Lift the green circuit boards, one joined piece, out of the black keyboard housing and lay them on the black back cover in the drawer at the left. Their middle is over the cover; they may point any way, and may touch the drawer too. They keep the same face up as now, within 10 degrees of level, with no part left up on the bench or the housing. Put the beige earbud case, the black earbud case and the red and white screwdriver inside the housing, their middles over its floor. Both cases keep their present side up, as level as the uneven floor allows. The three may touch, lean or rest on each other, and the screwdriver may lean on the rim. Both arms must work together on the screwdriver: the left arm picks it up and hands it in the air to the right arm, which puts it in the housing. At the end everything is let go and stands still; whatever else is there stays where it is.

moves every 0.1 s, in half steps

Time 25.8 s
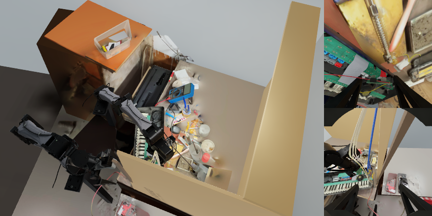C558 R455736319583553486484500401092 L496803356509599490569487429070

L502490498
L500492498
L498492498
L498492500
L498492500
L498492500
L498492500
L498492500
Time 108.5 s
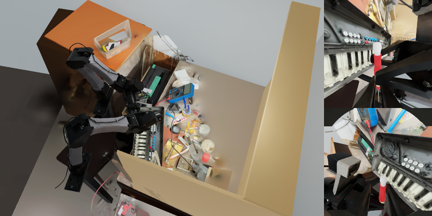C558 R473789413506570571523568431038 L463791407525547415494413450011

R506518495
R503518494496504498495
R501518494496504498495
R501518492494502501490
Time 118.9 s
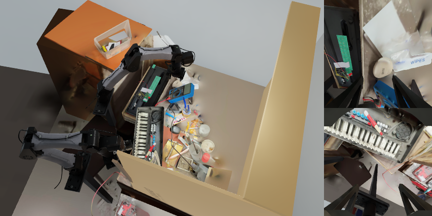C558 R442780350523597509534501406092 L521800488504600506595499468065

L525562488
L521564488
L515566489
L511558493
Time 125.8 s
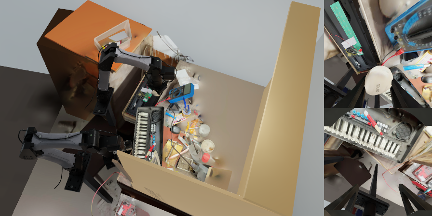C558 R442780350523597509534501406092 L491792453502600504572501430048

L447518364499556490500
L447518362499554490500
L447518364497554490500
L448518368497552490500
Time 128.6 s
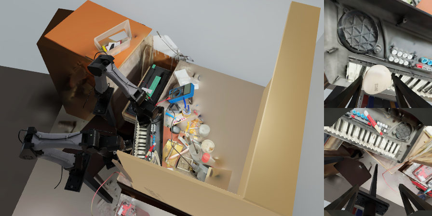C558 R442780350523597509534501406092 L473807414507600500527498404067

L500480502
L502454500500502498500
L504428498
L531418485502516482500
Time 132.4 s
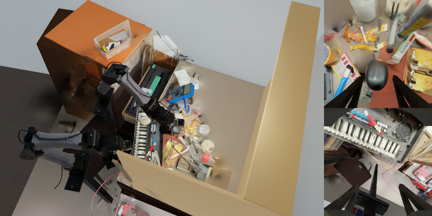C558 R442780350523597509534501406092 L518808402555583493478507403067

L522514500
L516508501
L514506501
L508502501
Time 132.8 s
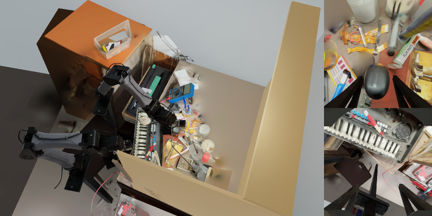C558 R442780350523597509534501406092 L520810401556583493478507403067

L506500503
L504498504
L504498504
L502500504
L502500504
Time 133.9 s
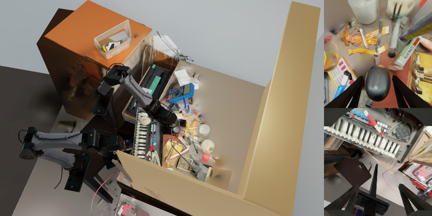C558 R442780350523597509534501406092 L520810402557582493478506403064

L498502500500500500492
L498502500500500500492
L498502500500500500492
L498502500500500502492
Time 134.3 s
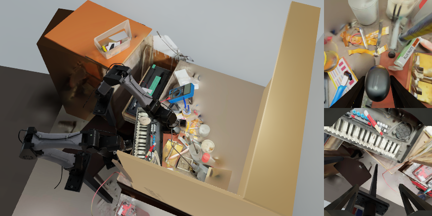C558 R442780350523597509534501406092 L521810401557582492478506403053

L498502500500500502492
L498502500500500502492
L498502500500500502495
L498502500500500502495
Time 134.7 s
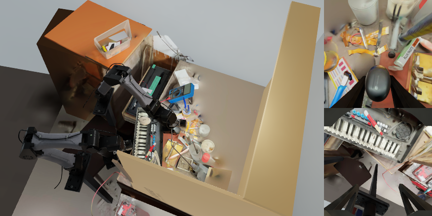C558 R442780350523597509534501406092 L521810401557582492478506403052

L492494501500500502506
L488486501
L474464500
L460444500
L456436500
L458432500
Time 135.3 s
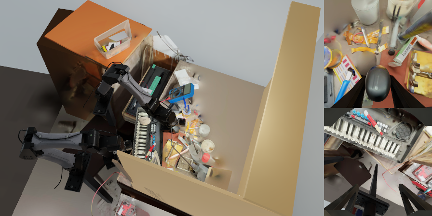C558 R442780350523597509534501406092 L519806402556582493478507403052

L466446497
L470468499
L472480503
L476480502
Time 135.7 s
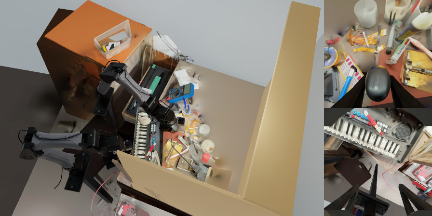C558 R442780350523597509534501406092 L518804402556582492477507403052

L476478502
L478478502
L482478500
L492480501
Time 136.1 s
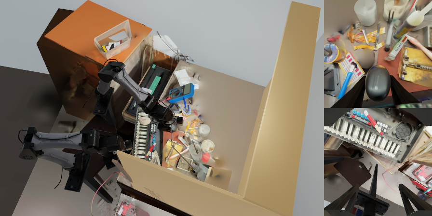C558 R442780350523597509534501406092 L515801401556583492477506403052

L498490502
L499500506
L501504506
L500504504
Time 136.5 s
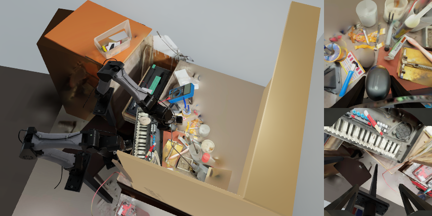C558 R442780350523597509534501406092 L514801401556583492478506403052

hold
hold
hold
hold
L488492497
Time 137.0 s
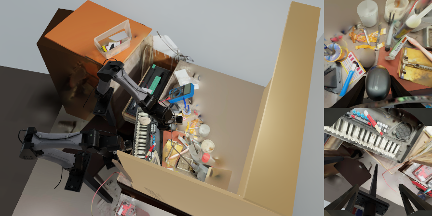C558 R442780350523597509534501406092 L515801402556583493478506403052

L473482492
L434464484502498500500
L403444475
L377450469500494500500
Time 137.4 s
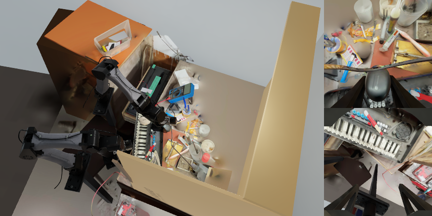C558 R442780350523597509534501406092 L503796398556582493477507403052

L367468470500488500500
L363504475500482502500
L362530481502478504500
L395544494502478502500
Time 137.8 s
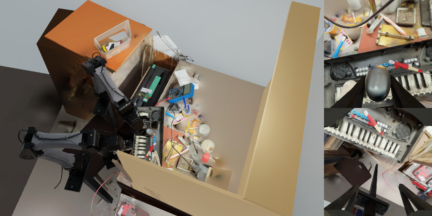C558 R442780350523597509534501406092 L480795390556582493478507403052

L432542502502478500500
L475540510500480496500
L497540512500484496500
L507542507500490496500
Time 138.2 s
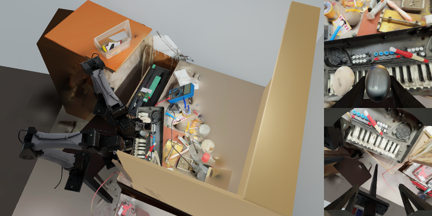C558 R442780350523597509534501406092 L473800392556583498485508401052

L510540497500494496500
L511536493
L509532493
L507524493500498498516
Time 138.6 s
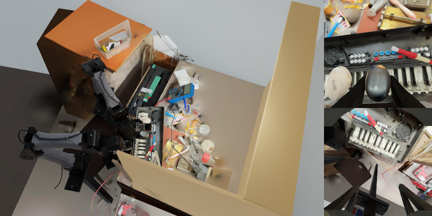C558 R442780350523597509534501406092 L473803392557582498487507401055

L508520495502498498516
L506520495502498498510
L504522498
L502522500
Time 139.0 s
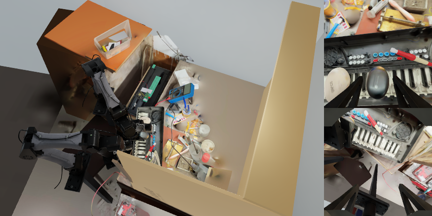C558 R442780350523597509534501406092 L474804391558581498487506401067

L502520500
L500512502
L502504500
hold
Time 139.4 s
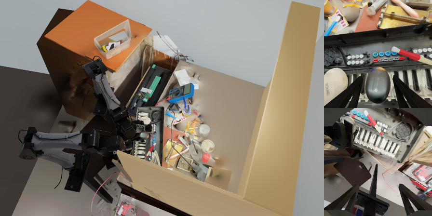C558 R442780350523597509534501406092 L474806391558581499488507401067

hold
L500490500
L498478500
L499448506500500504500
L497418512
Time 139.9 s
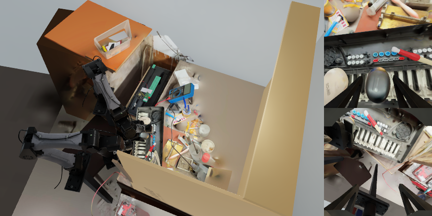C558 R442780350523597509534501406092 L474805391558582500488508401067

L495388549499498516509
L488374585497498528509
L481380618498498540513
L468398634502502548509
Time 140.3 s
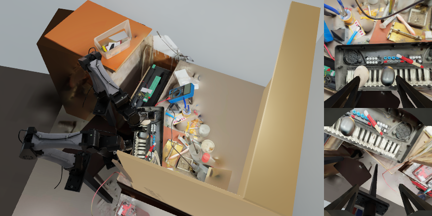C558 R442780350523597509534501406092 L477786402552585499494503400082

L455422617507508550510
L447436597504512548506
L448452569504514540505
L452460549501514532500
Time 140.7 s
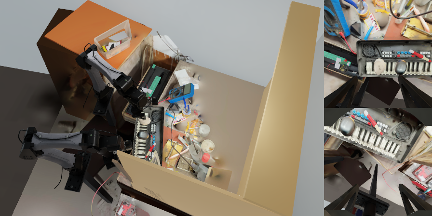C558 R442780350523597509534501406092 L475778416537593502495504400091

L458470526498514522500
L465474515495512514500
L473476509495508511500
L478474506495508507500
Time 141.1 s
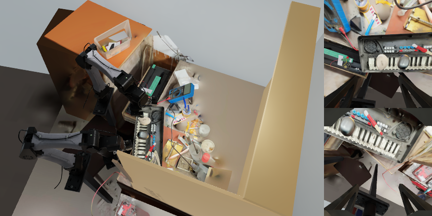C558 R442780350523597509534501406092 L473778418531595503492505400091

L480474506495506507500
L482472506494506505500
L484476505494504503500
L488484503
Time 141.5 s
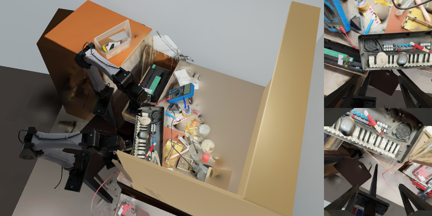C558 R442780350523597509534501406092 L472775419531595500491503400091

L492496501
hold
hold
L504502500
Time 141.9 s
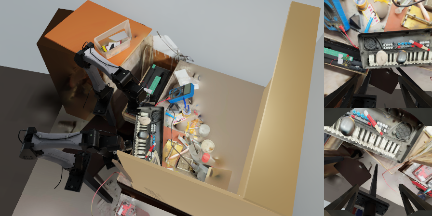C558 R442780350523597509534501406092 L470774419529596499490502401091

L504502500
L504502500
L504502498
L504502498
L504502498
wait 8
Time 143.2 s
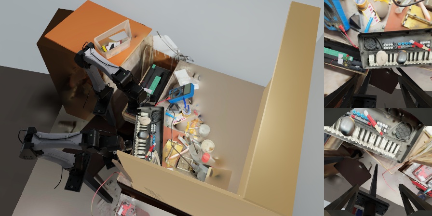C558 R442780350523597509534501406092 L470775419529596499490502401091

hold
hold
hold
hold
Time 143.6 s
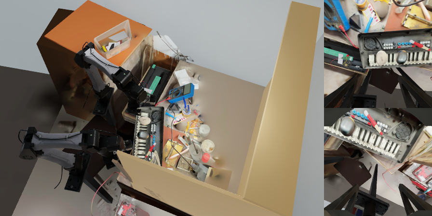C558 R442780350523597509534501406092 L470775419529596499490502401091

done
